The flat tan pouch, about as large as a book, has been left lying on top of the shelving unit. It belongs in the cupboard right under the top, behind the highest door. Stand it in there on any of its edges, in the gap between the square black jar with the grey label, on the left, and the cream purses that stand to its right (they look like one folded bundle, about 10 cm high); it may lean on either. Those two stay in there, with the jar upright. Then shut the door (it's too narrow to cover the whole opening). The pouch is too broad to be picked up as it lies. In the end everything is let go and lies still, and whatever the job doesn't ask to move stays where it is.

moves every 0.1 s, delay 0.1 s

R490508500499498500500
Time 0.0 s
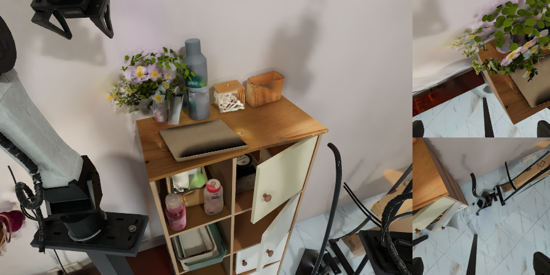C538 R608529367503588547600501491094 L434530387506588547599500487094

R479516501498496500500
R469523501498495500485
R466521503500495499485
R472515504503497498492
R473515506504498498488
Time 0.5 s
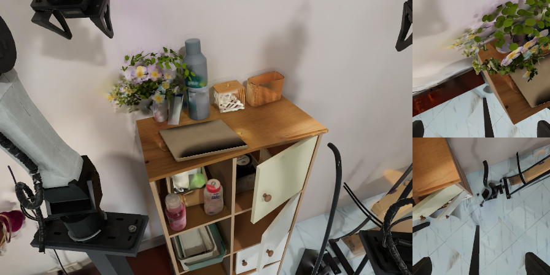C538 R598538366498592540600502501080 L434530387506588547599500487094

R472517507503498498489
R469519507503497499494
R481511507503499499500
R481511507504500500489
R477512507504499500489
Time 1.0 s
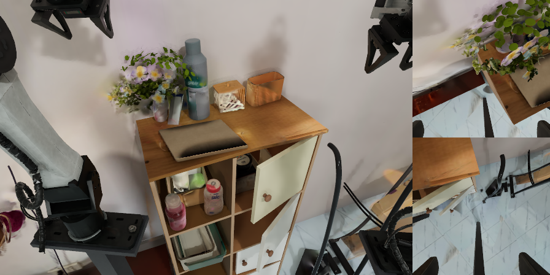C538 R586547366496593537600501509066 L434530387506588547599500487094

R467520506502497500494
R477513506503498500500
R478513508503499500489
R476516509503499500488
R468522508501497499494
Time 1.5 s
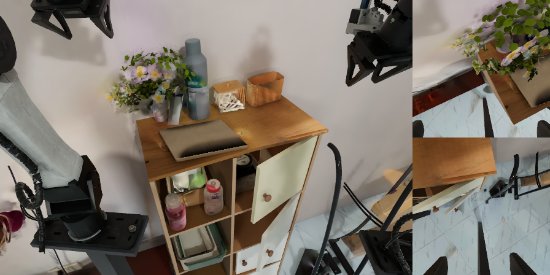C538 R575554366494593536599500516050 L434530387506588547599500487094

R476517508
R477517509501499500489
R474518509502499500489
R466524507501496500494
R475518507
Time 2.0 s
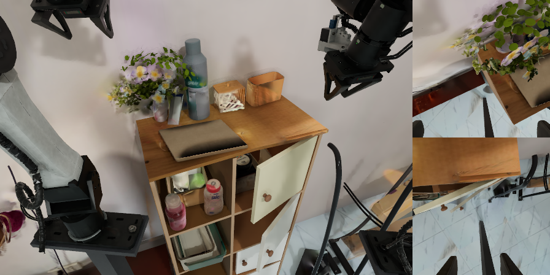C538 R564563366492594533597500523037 L434530387506588547599500487094

R476518508501499500489
R473518509502498501489
R465524507500496500494
R475519506
R475519507501498500488
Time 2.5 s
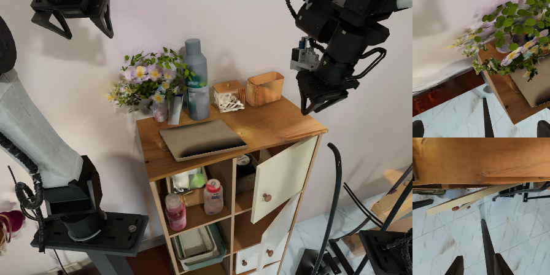C538 R552572366491595529595500530026 L434530387506588547599500487094

R473520507501497501488
R467526506500496500494
R467532506499496500494
R469533507500496500494
R474528507
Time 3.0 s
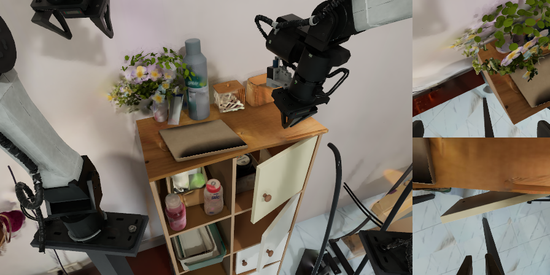C538 R541583367490596525593500537008 L434530387506588547599500487094

R478526507501498501500
R482523508
R485521507501499501500
R488519505
R491513504
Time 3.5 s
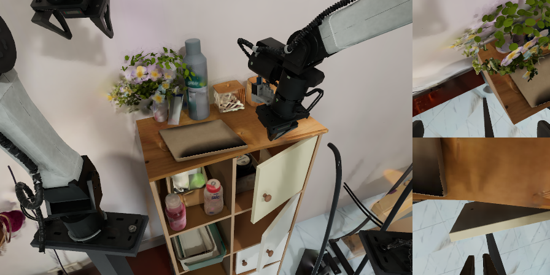C538 R535592369490597524592500540008 L434530387506588547599500487094

R492511503500500501493
R493511502500500501493
R493512501
R493512501
R493512500
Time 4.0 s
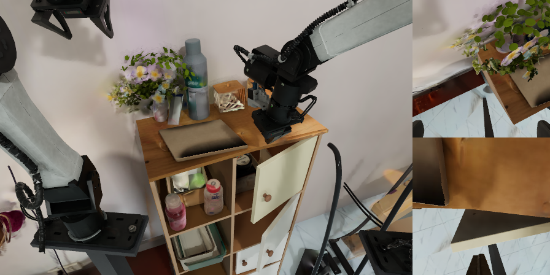C538 R533595370489596524592500540000 L434530387506588547599500487094

R493513500499499500500
R494511499
R495508499
R496504499
R496503499
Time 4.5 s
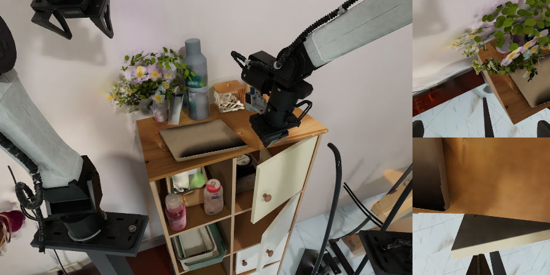C538 R533598371490597523591500541000 L434530387506588547599500487094

R496503499
R496503499
R497503499
R498502499
hold
hold
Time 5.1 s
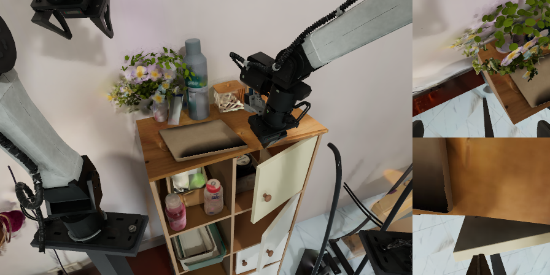C538 R532598371490597524591500541000 L434530387506588547599500487094

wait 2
R499509501 L511503498500504503494
R499517502 L521506495500507506494
R498526504 L533510492501511510483
R497531505499500500500 L536509490502512512486
R496524506 L526506492503508510493
R497519506 L524505495504506511487
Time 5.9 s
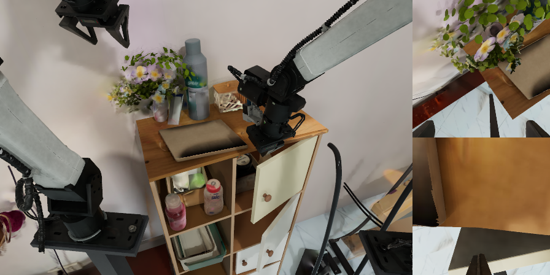C538 R531607371491597522591499541000 L447534385506589545595508471076

R498516506501501501500 L525507495504507512487
R499515505 L526507495503507512493
R504514500501502501500 L528508494503508512486
R509510495502503501500 L528508495504507513486
R512508492501504501500 L526511497503507513493
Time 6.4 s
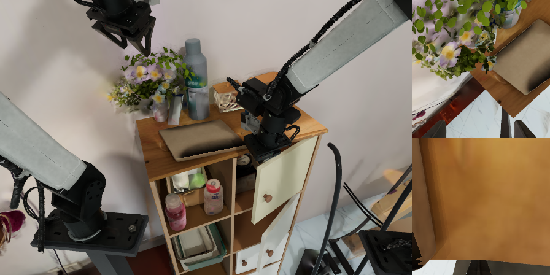C538 R531614371490597522591500541000 L461537381502588547587521456053

R517503487502504501500 L528516499502508514487
R519496485503505502500 L527519502502509515487
R516491488504504502500 L520516503502507513493
R518489490506504502500 L519522507502509513487
R521490490507504503500 L516526511502510514487
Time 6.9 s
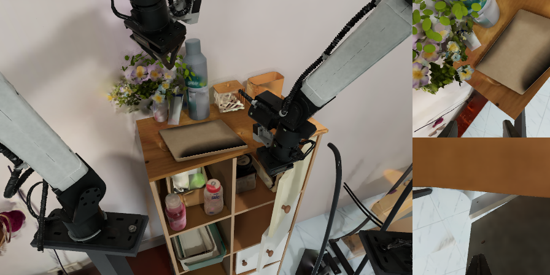C538 R538618363490597522593501537000 L475545379496588547573535441032

R521491491506503502500 L514525511502509513493
R526492492506503501500 L515529514501512514487
R528492494507502501500 L514530517501513514487
R531493494507502501500 L511530517501513513493
R536493494507501500500 L511533518501513514492
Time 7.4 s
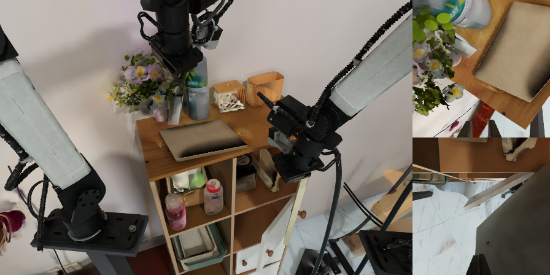C538 R546617357488596525594502534000 L480556383489588547560543432013

R538493496507499500500 L511533518501514513492
R538494497507498500500 L510531518501513512500
R539494500506497500500 L508531519500513512496
R539495502505496501500 L505531519500513512500
R538495503505496501500 L503530519500512511500
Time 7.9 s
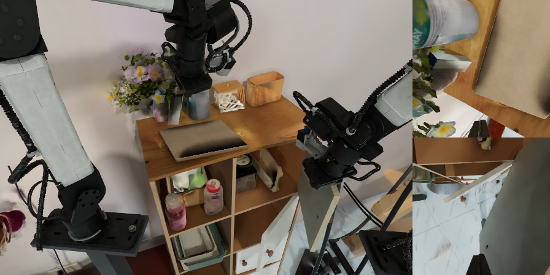C538 R562617353489595530595502531000 L485569388485587547542549423000

R536495505504495500500 L500530518500511511500
R531496507504493500500 L497527518500509509500
R526496508503493500500 L495523517500507508500
R521496506503492499500 L495519514500506507500
R512496505503492499500 L496513511500504506500
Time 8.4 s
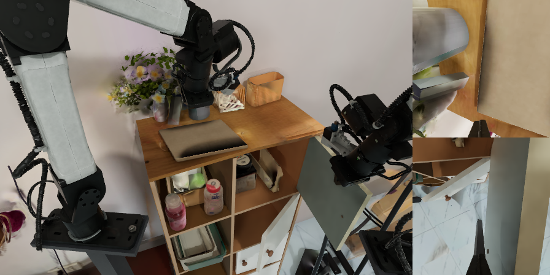C538 R577617354488594531596502528000 L486580394483586547527550418000

R510496505503493499500 L496512508500504506500
R510496505503495500500 L495512507499503506500
R511496506503496500500 L493512506499502506500
R510496506502496500500 L492512506499502506500
R508496506502496500500 L492511505499502506500
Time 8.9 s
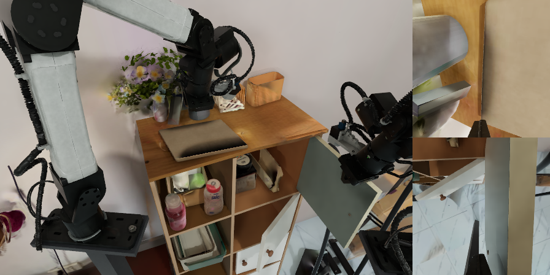C538 R582617355487594532595502532000 L486584396483586548522551417000

R508497506502497500500 L493511505499502505500
R509496507502497499500 L493511505499501505500
R507496507502497499500 L493510503499501505500
R504495508503497499500 L493508502499500505500
R502495507502497500500 L493506501499500504500
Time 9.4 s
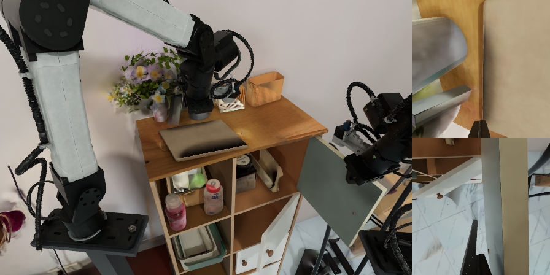C538 R584617355487594532595502533000 L486586398482586548519551416000

R502495507502498500500 L493505501499500504500
R502495507 L493505501499500504500
R502495507 L493505500498499504500
R501495506 L493505500498499504500
R500497504 L495504499499499503500
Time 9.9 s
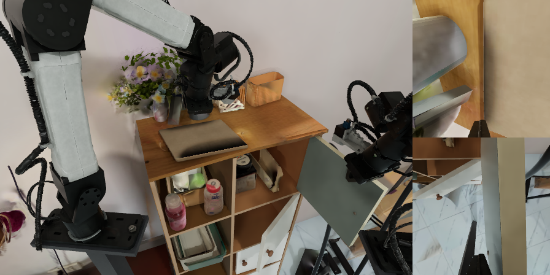C538 R585617356487594532594502534000 L485587398481585548518551416000

R500498501 L497500499
L499499499
hold
hold
hold
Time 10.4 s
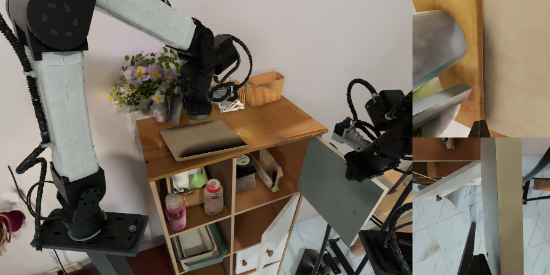C538 R585616357486594533594501535000 L484588398479585548517551416000

hold
hold
hold
R498490501 L499505507500501499500
R496481501501500500500 L497511515
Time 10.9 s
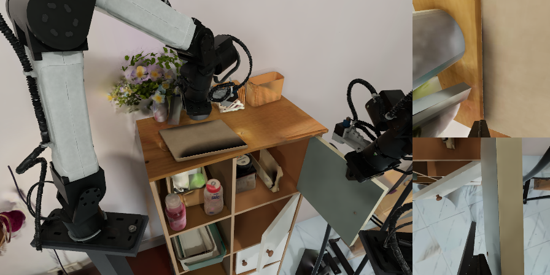C538 R585616357486594533594502535000 L484588398479585548517551416000

R497471501 L494519522499502498500
R498468499500501501500 L494526527499502497500
R506474497 L497527525499503496500
R513481496496501501500 L501527522499504496500
R524493498495500501500 L504525516500505496500
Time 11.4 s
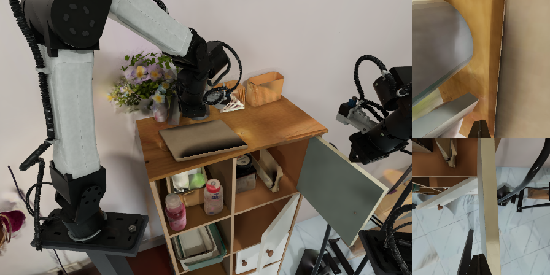C538 R586603361486591539594500534000 L480595406477586546518550415000

R531501501496498500500 L505522511500504497500
R528513504497497501500 L506518506500504497500
R522523505497495501500 L507514503500503497500
R512532505500494501500 L509510497499502497500
R507535508503494501500 L510508492499502497500
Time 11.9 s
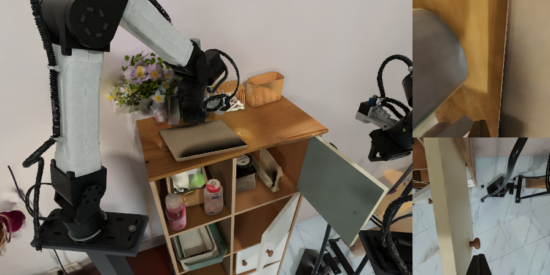C538 R598606361487593533595502530000 L480601409479586547517550415000

R503535508505495500500 L513507486498502497500
R500534505504497500500 L515506481497502496500
R499521506505498500500 L518503478497503496500
R500511507505498500500 L517502476497502496500
R500504506504498500500 L516501474496502496500
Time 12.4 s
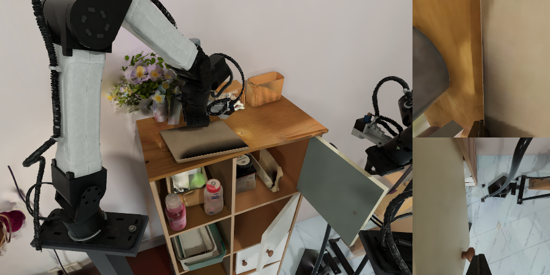C538 R599617362486593534594503533000 L484603405481587546515549414000

R498504502 L515499473496502495500
R497506498 L513498474495501496500
R497506497 L512498475495501496500
R497505496 L509493479496501496500
R497504496 L507488483496501496500
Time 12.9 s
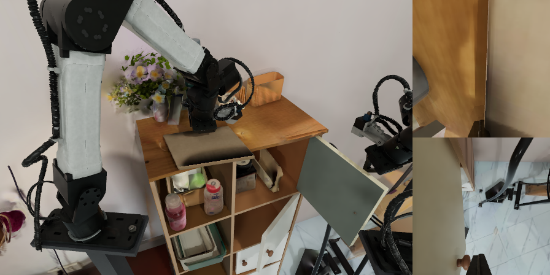C538 R600617364486592537594501534000 L489603398483588545514548413000

R498502498 L505478484498501497500
R499501499 L504470485500502497500
L507465478505504497514
L508464473510506497511
L507473464514508499523
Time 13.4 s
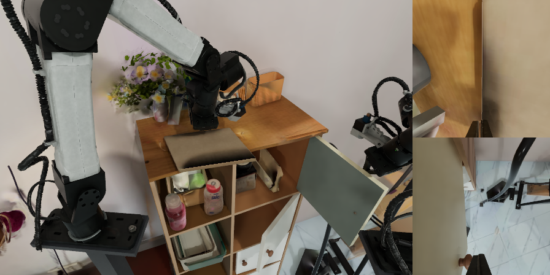C538 R599618363485592536594502535000 L491596392486588546512548413007

L504484458516508501514
L503491467515506500508
L505491470517505498516
L508489471519505496516
L507488475519504495508
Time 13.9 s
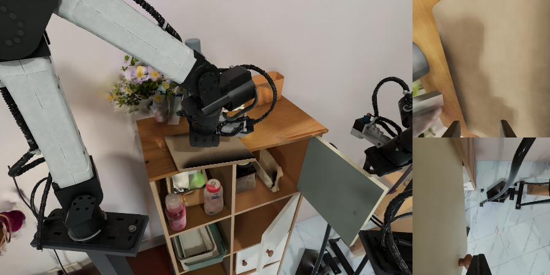C538 R599618363485592536594502535000 L492593375490579560498560420036

L508491472520505494509
L506492471522505493508
L503493478519503494500
L504495476520504492500
L505496477521504490500
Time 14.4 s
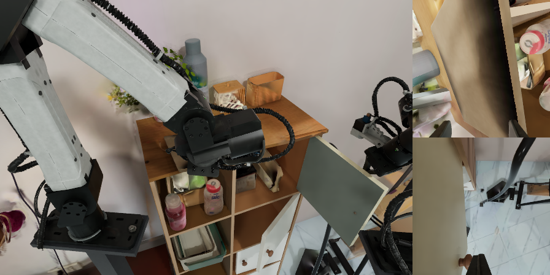C538 R599618363485592536594502535000 L495593361499565576487576436048

L502498482518502492500
L502502482518503492508
L502501487518502491508
L500503487518503492500
L502504489517504492500
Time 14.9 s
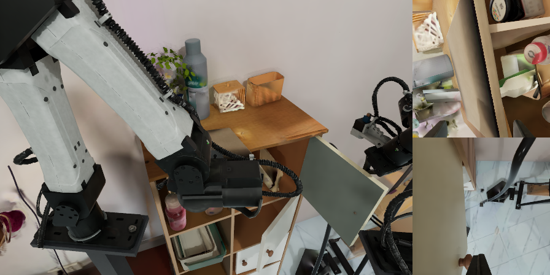C538 R599618363485592536594502535000 L496595351510548587487588454055

L502502494516502491500
L502502497515502491500
L503501498513502492500
L502501500512502493500
L503501501511502493500
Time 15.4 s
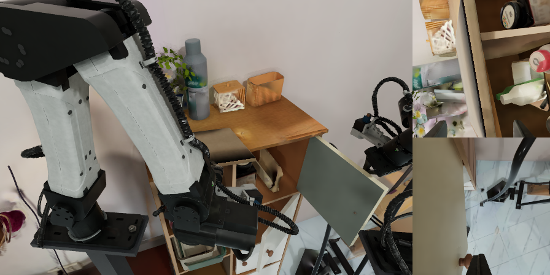C538 R599618363485592536594502535000 L497599348516531594490595470055

L502502502511502493500
L502501501510502494500
L502499501507502495500
L502496500505502496500
L501495500504501497500
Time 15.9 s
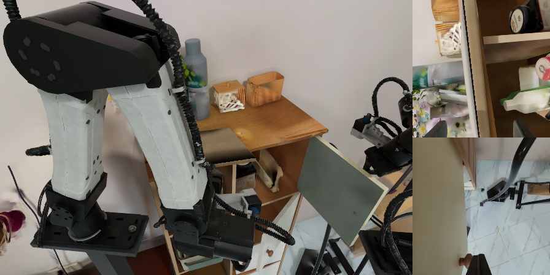C538 R599618363485592536594502535000 L498600349519523595494597478055

L501495500503501498500
L501496500503501499500
L500497500
L499498500
hold
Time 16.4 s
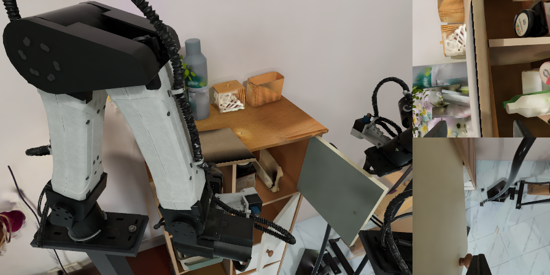C538 R599618363485592536594502535000 L498599349520520596496598480055

hold
hold
hold
L499502508500498500500
L498504515501496500500
L497506524502493499500
